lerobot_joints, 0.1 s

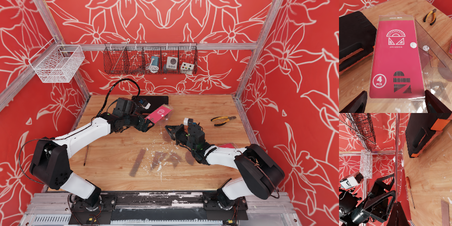R joints 37 79 28 42 -10 88, 299 -40 185, 67 73 -14, -10 -11 -99, 1. L joints -28 86 64 -22 15 4, 345 69 179, 49 -56 -67, -66 -74 14, 80. Camera -197 -51 848, 67 0 -74, -1 -100 0
{"right_j1.pos": 37.5, "right_j2.pos": 78.8, "right_j3.pos": 27.8, "right_j4.pos": 41.6, "right_j5.pos": -10.5, "right_j6.pos": 88.2, "right_grip.pos": 1, "left_j1.pos": -28.0, "left_j2.pos": 85.7, "left_j3.pos": 63.9, "left_j4.pos": -22.4, "left_j5.pos": 15.4, "left_j6.pos": 4.2, "left_grip.pos": 85}

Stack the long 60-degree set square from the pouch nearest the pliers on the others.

{"right_j1.pos": 36.8, "right_j2.pos": 76.5, "right_j3.pos": 25.9, "right_j4.pos": 41.1, "right_j5.pos": -11.1, "right_j6.pos": 88.2, "right_grip.pos": 0, "left_j1.pos": -28.0, "left_j2.pos": 85.7, "left_j3.pos": 63.9, "left_j4.pos": -22.4, "left_j5.pos": 15.4, "left_j6.pos": 4.2, "left_grip.pos": 42}
